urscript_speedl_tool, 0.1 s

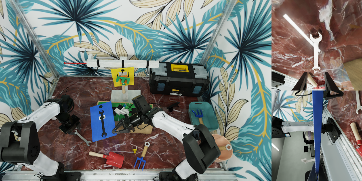R -89 677 284, -88 21 -43, 18 98 11, 4. L -331 825 343, 20 97 -14, 58 0 82, 33. Camera 896, 1 78 62, 100 -2 0

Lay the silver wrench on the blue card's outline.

speedl(in_tool([0.003, -0.005, 0.000, 0.00, 0.00, 0.00]), a=5) # right
rq_move(255) # right
speedl(in_tool([0.000, 0.000, 0.000, 0.00, 0.00, 0.00]), a=5) # left
rq_move(165) # left
